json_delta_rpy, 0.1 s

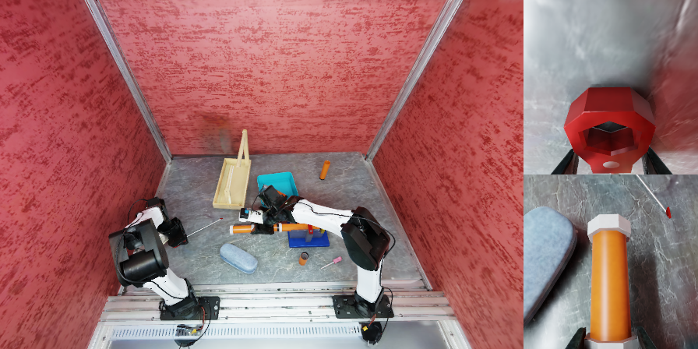R 268 84 84, -1 62 -78, 100 2 0, 36. L 260 388 16, 11 -19 -98, 86 51 0, 47. Camera -116 51 888, 64 0 -77, -1 -100 0

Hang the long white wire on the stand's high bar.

{"right": {"grip": 0.00}, "left": {"grip": 0.47}}
